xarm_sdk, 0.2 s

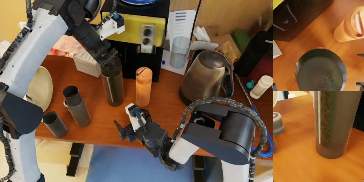R 270 28 67, 78 59 -21, 61 -80 1, 92. L 388 91 269, 29 -34 -90, -78 -62 -2, 93. Camera -93 -2 715, 60 -1 -80, -1 -100 1
right.set_servo_cartesian([270.2, 28.2, 66.6, 177.0, -78.0, 40.2])
right.set_gripper_position(841)
left.set_servo_cartesian([388.3, 90.8, 268.7, -179.0, -26.3, -52.1])
left.set_gripper_position(844)

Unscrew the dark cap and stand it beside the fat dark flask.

right.set_servo_cartesian([269.9, 28.3, 66.7, 177.0, -78.0, 40.2])
right.set_gripper_position(847)
left.set_servo_cartesian([393.8, 78.1, 227.1, -180.0, -25.4, -59.3])
left.set_gripper_position(849)
